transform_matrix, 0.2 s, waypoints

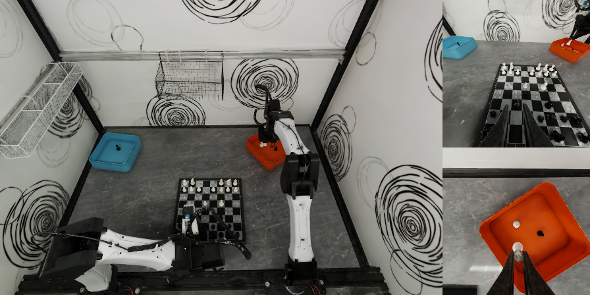R 567 -284 105, 41 0 -91, 1 -100 0, 13. L 187 33 125, 92 2 -39, 3 -100 2, 22. Camera -135 -55 896, 64 -2 -77, -2 -100 0
right matrix: 0.913 0.008 0.408 0.567 0.007 -1.000 0.002 -0.284 0.408 0.001 -0.913 0.105; gripper: 0.013
left matrix: 0.388 0.028 0.921 0.187 0.034 -0.999 0.017 0.033 0.921 0.025 -0.389 0.125; gripper: 0.022

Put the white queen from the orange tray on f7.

right matrix: 0.907 0.059 0.417 0.535 0.052 -0.998 0.030 -0.259 0.418 -0.005 -0.908 0.152; gripper: 0.009
left matrix: 0.453 0.008 0.892 0.209 0.005 -1.000 0.006 0.053 0.892 0.002 -0.453 0.128; gripper: 0.020
